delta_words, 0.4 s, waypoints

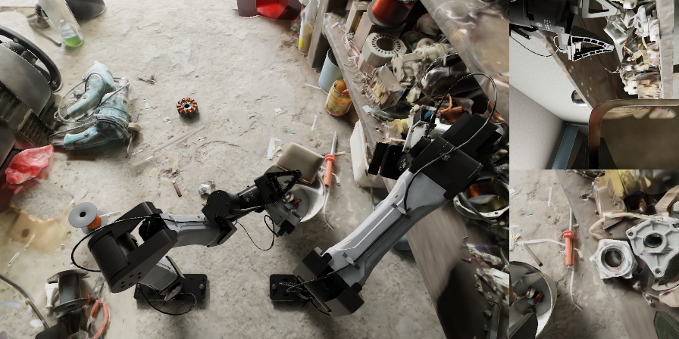R 329 528 319, 15 80 57, 96 1 -27, 92. L 108 562 306, 85 -40 33, 25 87 42, 8. Camera 858, 1 87 49, 100 -2 0

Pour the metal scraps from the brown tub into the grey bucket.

R tipaway 0 L right 1 up 2 away 7 tipnear 3 ccw 1 tipleft 1 close 8
